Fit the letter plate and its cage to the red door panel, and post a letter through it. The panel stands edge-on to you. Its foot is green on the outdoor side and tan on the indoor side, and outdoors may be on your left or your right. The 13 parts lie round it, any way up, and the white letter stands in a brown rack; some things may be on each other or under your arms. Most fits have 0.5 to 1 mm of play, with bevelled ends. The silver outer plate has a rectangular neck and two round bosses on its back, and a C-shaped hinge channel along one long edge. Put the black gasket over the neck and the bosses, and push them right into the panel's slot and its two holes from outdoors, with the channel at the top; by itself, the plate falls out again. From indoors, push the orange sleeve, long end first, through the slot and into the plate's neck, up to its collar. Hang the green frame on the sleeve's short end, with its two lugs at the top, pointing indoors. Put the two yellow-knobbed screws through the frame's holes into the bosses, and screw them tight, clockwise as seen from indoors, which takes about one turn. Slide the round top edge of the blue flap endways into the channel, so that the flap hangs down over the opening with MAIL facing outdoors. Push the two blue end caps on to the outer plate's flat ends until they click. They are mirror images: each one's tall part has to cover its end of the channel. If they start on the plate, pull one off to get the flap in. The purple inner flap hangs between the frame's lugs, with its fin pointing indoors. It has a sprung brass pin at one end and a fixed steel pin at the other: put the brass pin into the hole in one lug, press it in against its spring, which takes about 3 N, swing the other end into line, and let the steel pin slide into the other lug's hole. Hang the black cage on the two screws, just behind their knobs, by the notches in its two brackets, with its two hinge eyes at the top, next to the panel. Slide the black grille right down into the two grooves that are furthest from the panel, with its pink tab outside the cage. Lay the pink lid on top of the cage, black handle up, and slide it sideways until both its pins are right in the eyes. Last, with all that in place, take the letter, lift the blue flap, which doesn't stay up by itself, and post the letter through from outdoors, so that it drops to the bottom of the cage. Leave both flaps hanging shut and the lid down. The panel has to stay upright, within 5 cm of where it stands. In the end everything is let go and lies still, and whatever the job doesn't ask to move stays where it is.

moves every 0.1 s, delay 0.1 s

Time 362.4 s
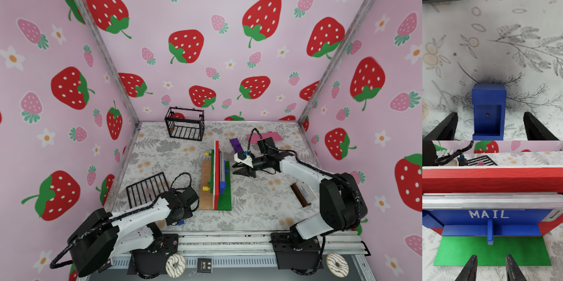C551 R523677347413550501502501600030 L460714304496599511593500537070

R509498496498501496500 L498503499
R507499496498501496500 L498503499
R506499496498502496500 L498503499
R506499497498502496500 L499502499
R506499497498502496500
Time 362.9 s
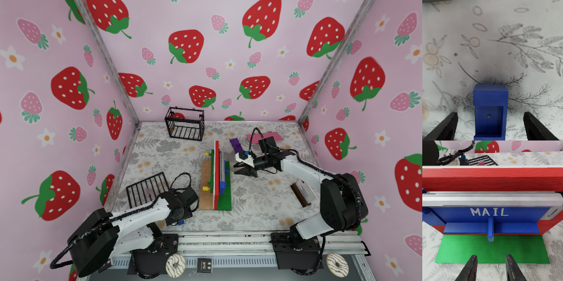C551 R524677347413550501501501600030 L460715304496599511593500537070

R506500497498502496500
R506500497498502496500
R506500497498502496500
R506500497498502496500
R506500497498502496500
R506500498498502497500
R505501499499502497500
R504503500499502497500
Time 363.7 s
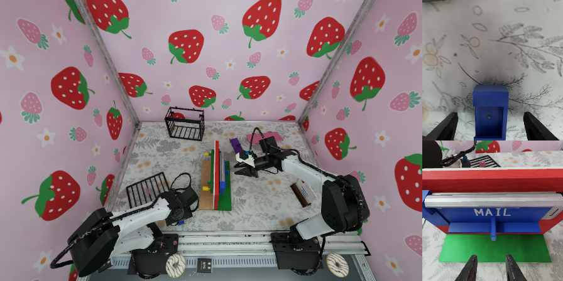C551 R525676346414550500502502600030 L460715304495599511593500537070

R503503501499501497500
R503504501499501497500
R503504502500501497500
R503505502500502497500
R503505502500502498500
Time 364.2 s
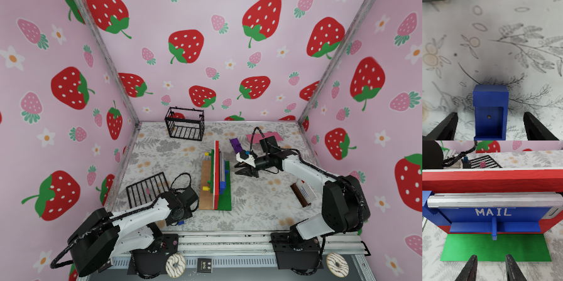C551 R525675346414551500501503600030 L460715304495599511593500537070

R503505502500502498500
R503505502500502497500
R503505502500502497500
R503505502500502498500
R503505502500502498500
R503505502500502497500
R501501505500504500500 L500500500500500499460
R499496510500506502500 L500500500500500499460
R496485517501510508500 L500491500500500499460
R494476521500513513500 L500482500500500499469
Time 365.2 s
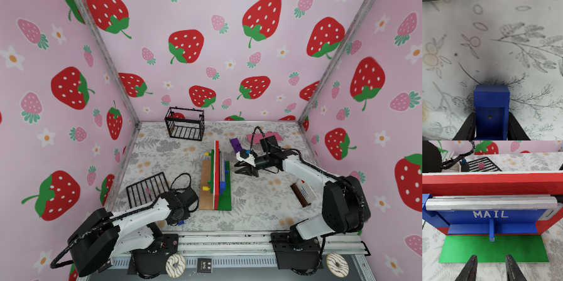C551 R525674347413549502503501600030 L460715304495599511593500536031

R494466521500514518500 L504468502500499497472
R493457520499513522500 L509457505500498494472
R494449515499511526500 L517450510500495488472
R495444510498509528500 L521449511499492483490
R498439501498505529540 L524448512499492480490
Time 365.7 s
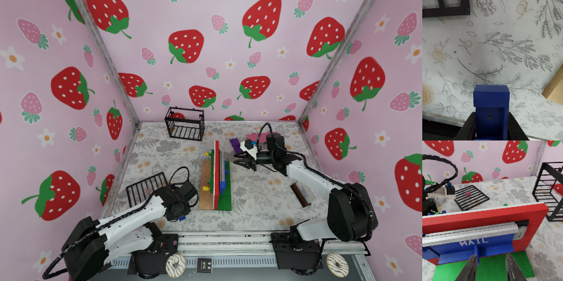C551 R523661353406529516518504598030 L463703307503599513592492539030

R500434495499502529540 L526446512500492477490
R504432484499498529540 L528444513501493475490
R507433475499496528522 L528442514502493474490
R510438466499493526513 L529441515503494473490
R511442461500491523500 L530440516504494472490
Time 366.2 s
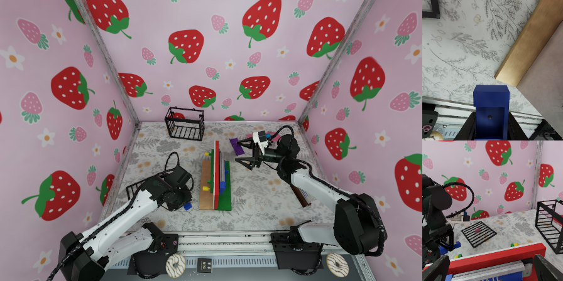C551 R523639348401497516515512598090 L471684313527595517582468547030

R502458471500493517500 L529442516505495473490
R493472483500496511500 L528443516506496474490
R488485495498499507500 L525450515506497477490
R490493501497501505500 L526448518508497476490
R496494508497504504500 L527445520509498475490
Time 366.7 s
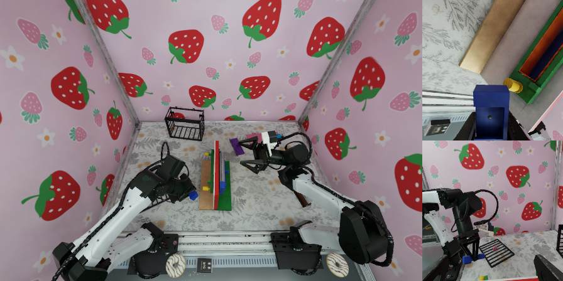C551 R523626337402483504502512599091 L479669318548585522569448551030

R499495511498506504500 L525446520510498476490
R499495511498506504500 L527442522511499475490
R499496511498506504500 L528441523511500475490
R499496511498505503500 L526443522511500476490
R499496511498505503500 L528441524513501475490
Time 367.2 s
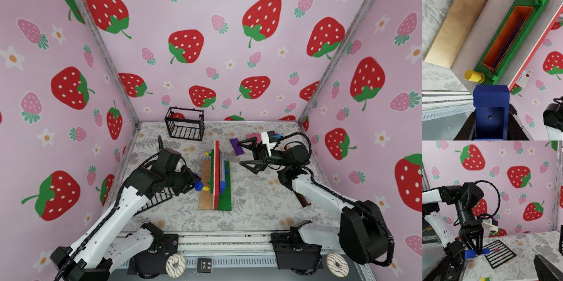C551 R523626337402482503501513599091 L485657323563572528555433550030

R499496510498505503500 L529439524514502474490
R499497510498505503500 L526441523513502476490
R499497510498505503500 L528437524515503474490
R499497510498505503500 L529434525516504473490
R499497510498505503500 L526439521515505475490
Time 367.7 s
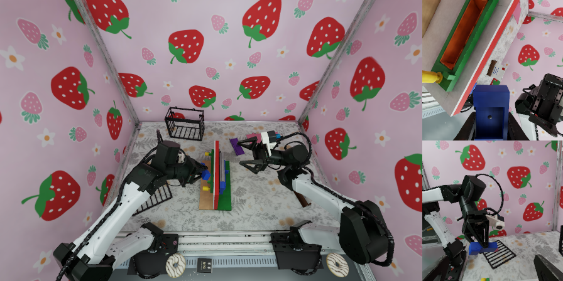C551 R523626337402482503501512599091 L493647330576556532540420545030

R499497510498505503500 L528438521516506474490
R499497509498505503500 L529437520517507473490
R499498508499504502500 L524442516516506476490
R500498505 L524447513516508477490
R500498503 L523453509516508478490
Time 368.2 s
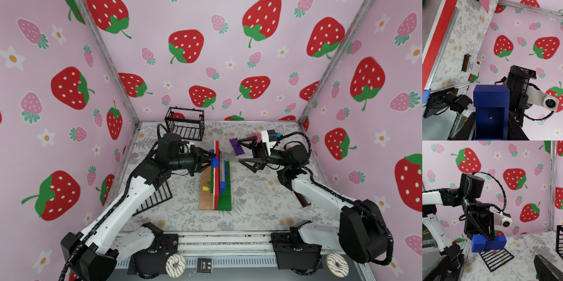C551 R522625339402481507505514599091 L501636338587536533523410536030

R500499502 L523458507515509479490
R500499502 L518463504513507483490
R500499502 L516462501514507483490
R500499502 L515463498514507484490
R500499502 L515467497514508484490
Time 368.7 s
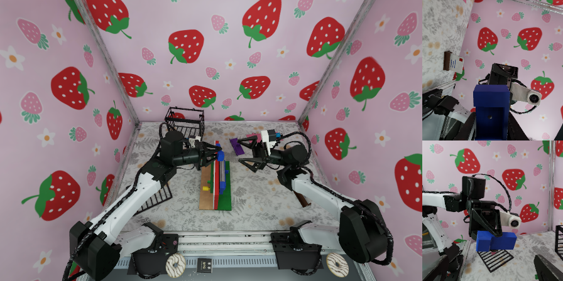C551 R522625339402480508505514599091 L507632342593521531511405529030

L514469497513507485490
L512469496513507486490
L511468495513507486490
L511469494513507486490
L508472493512506488490
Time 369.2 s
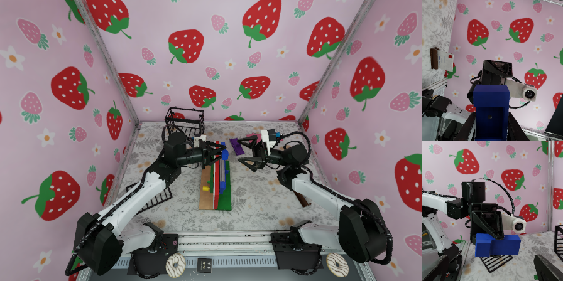C551 R522625340402480509506514599091 L511631343596510527504403524030

L505473493511505490490
L502472494510504491490
L501473494509503492490
L501475494509503493490
L501477494508503494490
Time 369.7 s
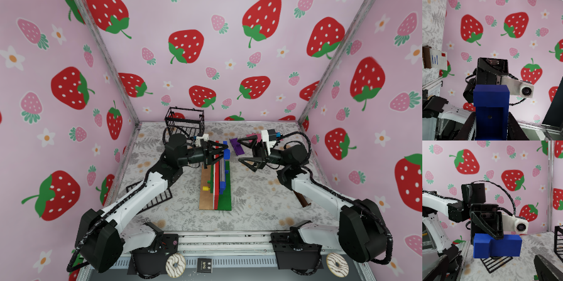C551 R522625340402480509506514599091 L513629342597505525500402521030

L501478494508503494490
L501478495508503494490
L501478495508503494490
L501478495508502494490
L501478495508502494490
L501478495508502494490
L500478495508502494490
L500478495508502494490
L500478495508502494490
L500478495508502494490
L501478495508502494490
L500479495507502494490
L500482495506502495490
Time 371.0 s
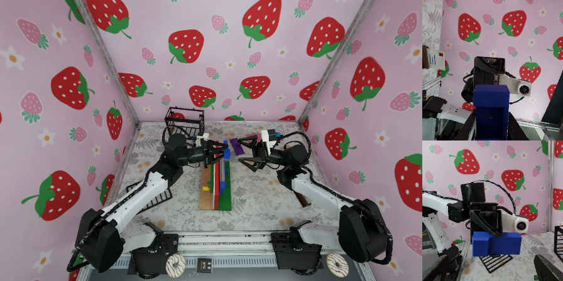C551 R522625340402480509506514599091 L513628342597503524498402520030

L500484496506502496490
L500486496505501497490
L500486497505501497490
L500487497505501497490
L499487497505501497490
L499487497505501497490
L499487497505501497490
L499486497505501497490
L499486498505501497490
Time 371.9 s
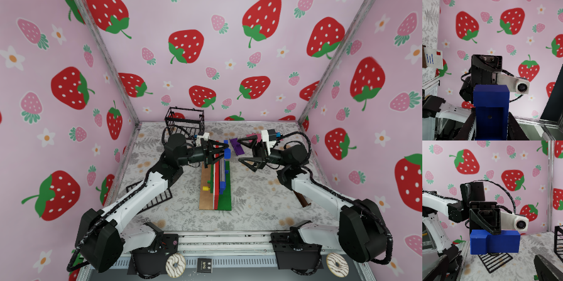C551 R522625340402480509506514599091 L513627342597502523497402519030

L499487498504501497490
L499488498504500497490
L500488498504500497490
L499488499504500498490
L499489499504500498490
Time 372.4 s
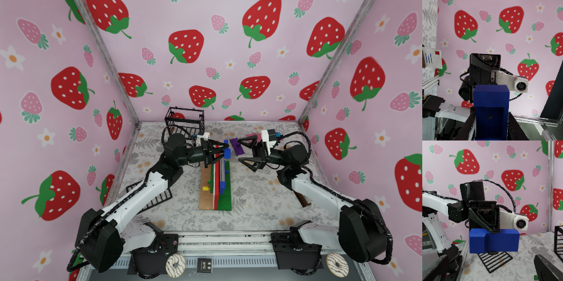C551 R522625340402480509506514599091 L513626341597501523497402518030

L499489499504500498490
L499489499504500498490
L499489499504500498490
L499489499504500498490
L499489499504500498490
L499489499504500498490
L499490499503500498490
L499491499503500498490
L499492499
L500493499
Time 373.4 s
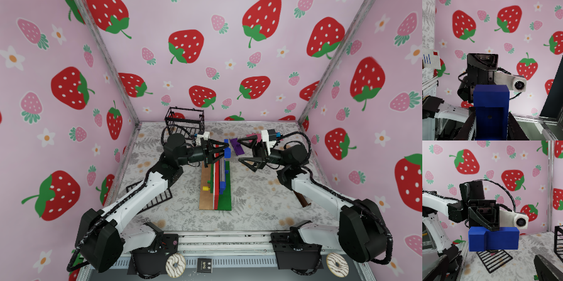C551 R522625340402480509506514599091 L513625341597500523496401516030

L500494499
L500494499
L499495499
L499495499
L499495499
L499495499
L499495499
L500495499
L500496499
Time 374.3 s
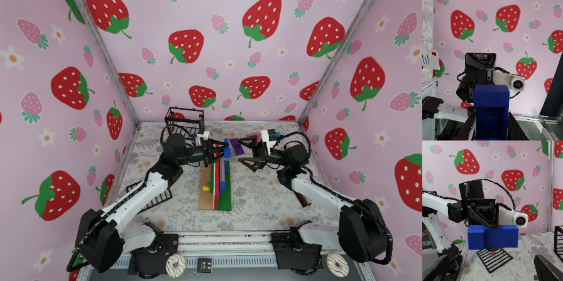C551 R522625340402480509506514599091 L513625341597499523495401515030

L500497500
hold
hold
R497503501499498501500
R494505502499497501500
R491504502499497501500
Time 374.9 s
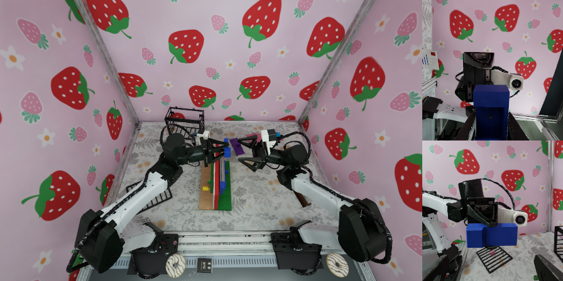C551 R522625340402480508506514599091 L513624341597498523495401515030

R489499499
R488493498
R487492499
R487495502
R487499504
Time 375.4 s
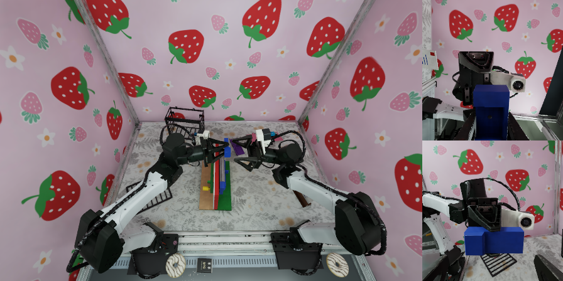C551 R518625340402479504501514599091 L513624341597498523495401515030

R491501505
R491502506
R491501505
R490501504
R491500504
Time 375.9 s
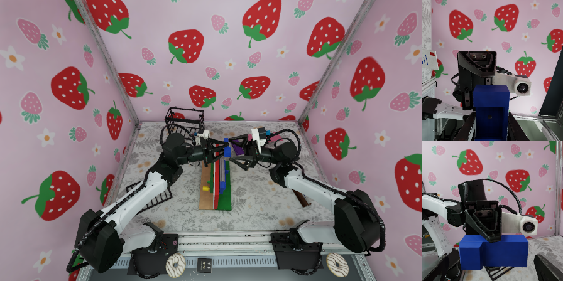C551 R514624340402479505501515599091 L513624341597498523495401515030

R491500504
R491500505
R494501504
R496502503
R498502503
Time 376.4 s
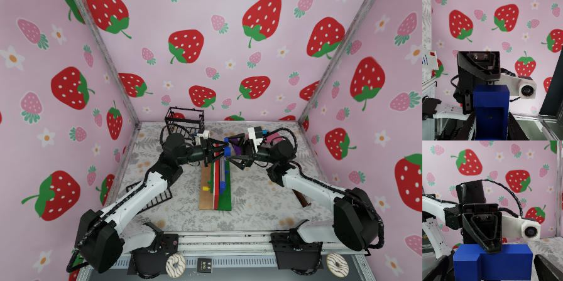C551 R511623340402479505502515599091 L513624341597498523495401515030

R498502502
R499502502
R499502502
R499502502
R499502501
R499502501
R499501501
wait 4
R499501501500500500460
R499500501500500500460
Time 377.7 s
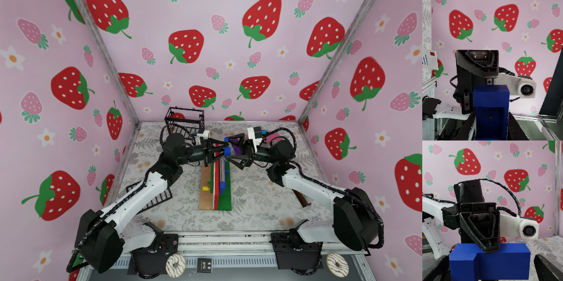C551 R511624341402479506503515599082 L513624341597498523495401515030

R500500500500500500460
R500500500500500500460
R500500501500500500460
R500500500500500500460
hold
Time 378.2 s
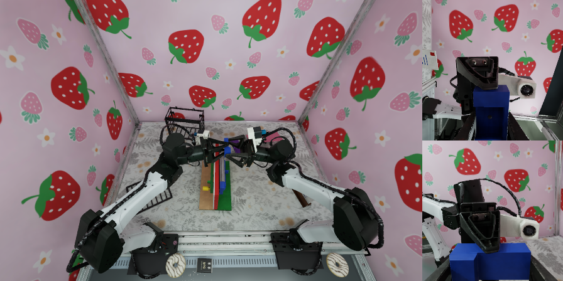C551 R511624341402479506503515599072 L513624341597498523495401515030

hold
hold
hold
L500501500500500500540
L500501500500500500540
L500501500500500500535
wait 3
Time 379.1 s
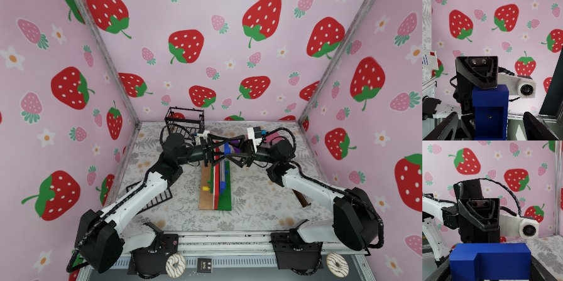C551 R511624341402479506503516599072 L513624341597498522495401515070

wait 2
L494501499
L488501497
L482501495
L479504495
L481511495497500502500
L485516496495501503500
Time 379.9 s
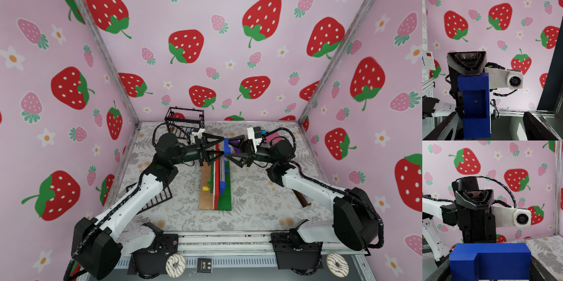C551 R511624341402479506503516599072 L508620340597495523492401510070

L489518497494501503500
L490519499494501503500
L491519499494501503500
L490519499494500503500
L490518498494500503500
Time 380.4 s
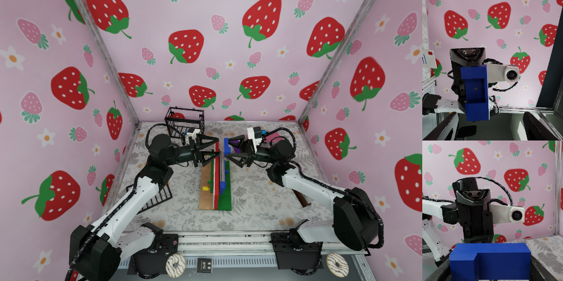C551 R511624341402479506503516599072 L504620338597495522492401509070

L492517499494500503500
L496517500494500503500
L498518501493500503500
L499518502493500503500
L499518502494500503500
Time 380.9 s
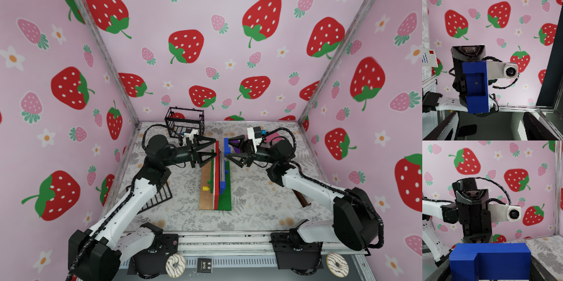C551 R511624341402479506503516599072 L502620337598495521493401509070

L499517503494499503500
L499517503494499503500
L499517503494499503500
L498517503494499503500
L498516503494499503500
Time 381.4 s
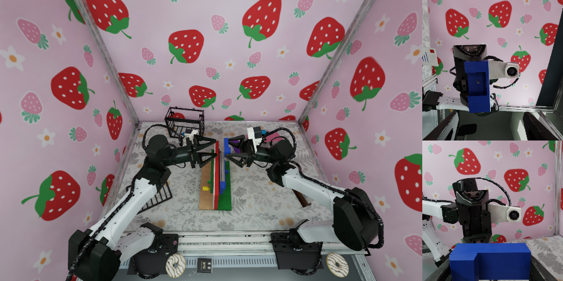C551 R511624341402479506503515599072 L502620337598495521493401510070

L498516503495499503500
L499516503495499502500
L499515503495499502500
L499515503495499502500
L498515503495499502500
L499515503495499502500
L499515503495499502500
L499515503495499502500
L499515503495499502500
L499515503495499502500
L499513503496499502500
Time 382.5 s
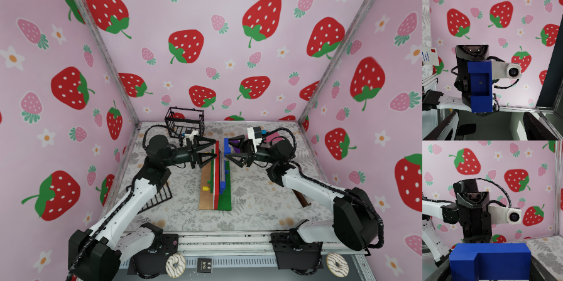C551 R511624341402479506503515599072 L502621337598496521494401512070

L499509503497499502500
L499506502
L499504502
L499504502
L499503501
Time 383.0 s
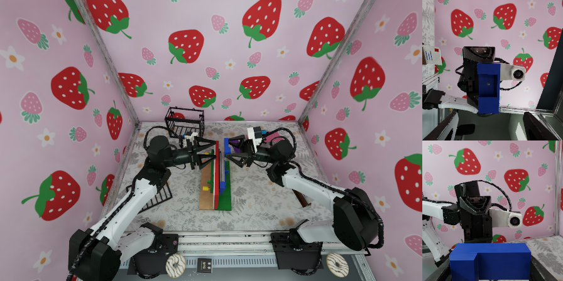C551 R511624341402479506503515599072 L501623338598498522495401514070

L500503501
R501501500497501499490 L500503501
R503501500495502498490 L500503501
R506505502488504497490 L500503501
R509507502483505496490 L500503501
R509511506477504496490 L500502501
R507518511473504495490 L500502501
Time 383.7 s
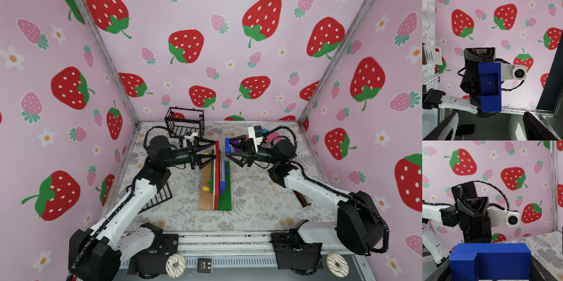C551 R511623341402481510506522597072 L501623338598498522495401515070

R504526521469503495490
R503527527468502495490
R501527534468501497490
R500526538468500498490
R500525538470499499490
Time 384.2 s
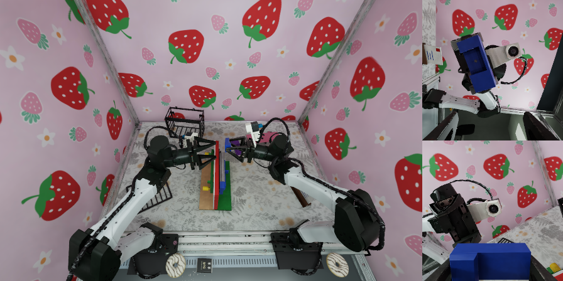C551 R512631350402491519511551585072 L501624338598498522495401515070

R501524537472498500490
R502517526479497501490
R503518524480497501490
R504519524480496502490
R504517524483496502490
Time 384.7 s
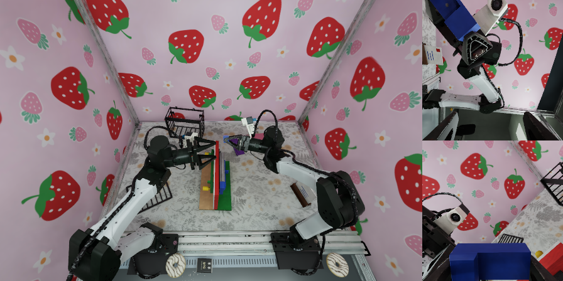C551 R512640366403498523514574566072 L501624338598499522495401515070

R506522525482497503490
R507523523482497503490
R507518519484497504490
R507521518483497504490
R507525516482498505490
